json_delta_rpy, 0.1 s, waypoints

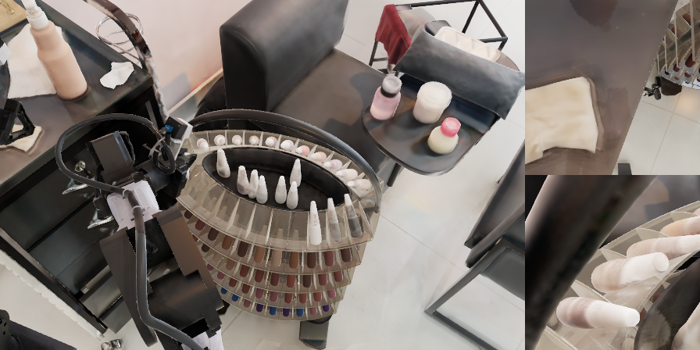R 444 80 782, 87 -21 -45, -27 -96 -8, 17. L 278 281 996, 45 1 -89, 2 -100 0, 92. Camera 6 -242 1522, 51 19 -84, 35 -94 0

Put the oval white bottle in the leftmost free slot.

{"right": {"position": {"x": -2.3, "y": -5.0, "z": -4.6}, "rotation": {"roll": -1.5, "pitch": 0.2, "yaw": -1.0}, "grip": 0.13}, "left": {"position": {"x": 0.0, "y": 0.0, "z": 0.1}}}
